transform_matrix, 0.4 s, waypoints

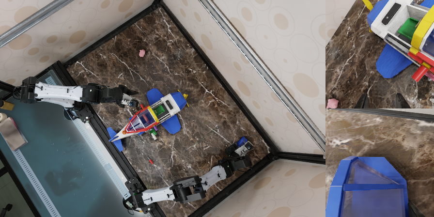R 599 -430 15, 70 9 -71, 14 -99 0, 58. L 292 123 181, 68 -29 -68, -69 -56 -46, 31. Camera 262 -157 1346, 9 12 -99, 81 -59 0
right matrix: 0.705 0.135 0.696 0.599 0.098 -0.991 0.094 -0.430 0.702 0.002 -0.712 0.015; gripper: 0.058
left matrix: 0.243 -0.693 0.679 0.292 -0.780 -0.556 -0.289 0.123 0.577 -0.459 -0.675 0.181; gripper: 0.031

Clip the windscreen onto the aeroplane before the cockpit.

right matrix: 0.702 0.182 0.688 0.584 0.129 -0.983 0.129 -0.405 0.700 -0.001 -0.714 0.091; gripper: 0.017
left gripper: 0.030
